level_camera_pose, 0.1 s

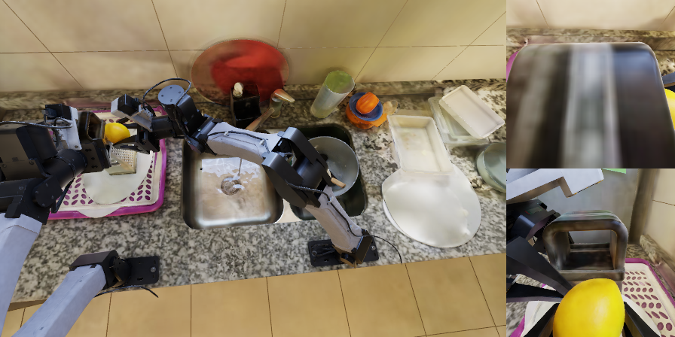R -302 536 287, -98 11 -17, -17 5 98, 55. L -357 537 253, -9 70 70, 99 -1 14, 65. Camera 707, 6 93 36, 100 -6 0
R425634322402511483483505598055 L411634313491570570599499514065

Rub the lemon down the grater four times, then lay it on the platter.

R425644322403519484485511598049 L415639310499577564599494509059
